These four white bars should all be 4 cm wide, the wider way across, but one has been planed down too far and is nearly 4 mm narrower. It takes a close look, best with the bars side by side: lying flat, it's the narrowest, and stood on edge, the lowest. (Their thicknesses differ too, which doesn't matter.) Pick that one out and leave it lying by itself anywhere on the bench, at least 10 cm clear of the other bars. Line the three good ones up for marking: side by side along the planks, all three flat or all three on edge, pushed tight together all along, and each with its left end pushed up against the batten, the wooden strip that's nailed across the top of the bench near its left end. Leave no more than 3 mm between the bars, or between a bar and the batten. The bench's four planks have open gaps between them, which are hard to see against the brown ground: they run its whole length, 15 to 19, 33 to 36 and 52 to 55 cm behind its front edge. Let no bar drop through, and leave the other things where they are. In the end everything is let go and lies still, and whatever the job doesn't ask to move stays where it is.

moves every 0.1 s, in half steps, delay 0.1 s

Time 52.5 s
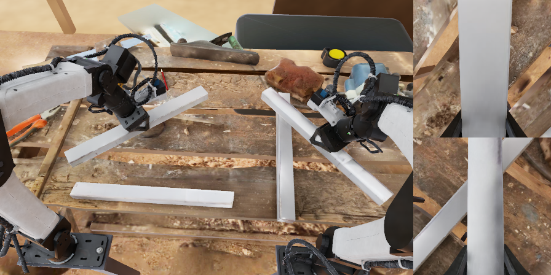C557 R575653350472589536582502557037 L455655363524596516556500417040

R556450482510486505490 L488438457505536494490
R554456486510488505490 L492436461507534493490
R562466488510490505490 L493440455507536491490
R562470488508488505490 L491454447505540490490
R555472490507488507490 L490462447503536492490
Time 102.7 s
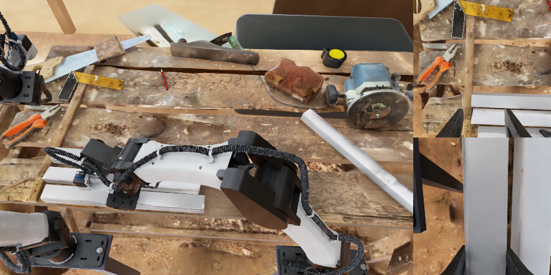C557 R444668312465594501507501600041 L399622359504590544600499493046

R479524508
R475524507
R475532505500500500490
R484542502
R490548501
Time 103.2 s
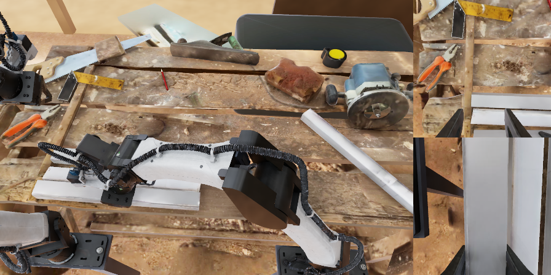C557 R441665314462592503506500600041 L399622359504590544600499493046

R490546501
R490544501
R490544501
R490542501
R492538499
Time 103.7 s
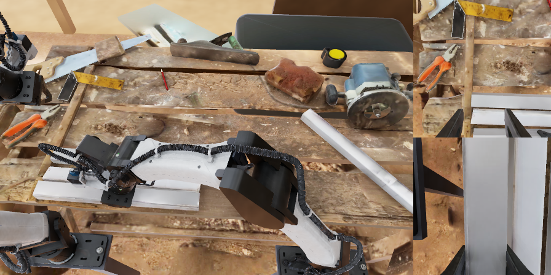C557 R441667314463593502506500600041 L399622359504590544600499493046

R492524499
R490504501
R492504501
R494504501
R494504501
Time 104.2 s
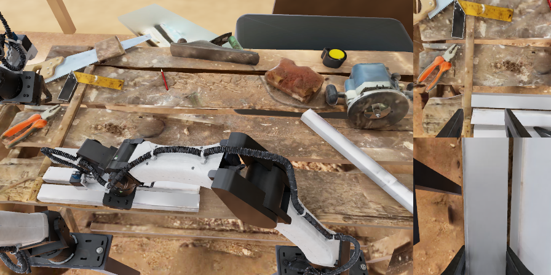C557 R440670314465594502506501600041 L399622359504590544600499493046

R494504501
R496504502
R496504502
R498504502
R498504502
R498504502
R496504500
R496504500
R498504502
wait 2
R502504498
R504504496
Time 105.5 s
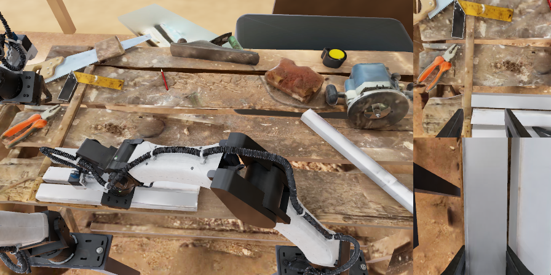C557 R439670314463593502506500600041 L399622359504590544600499493046

R504504498
R506504499
R502504498
R498504498
R494506497
R492506499
R488504499
R488506497
R492506495
R494504495
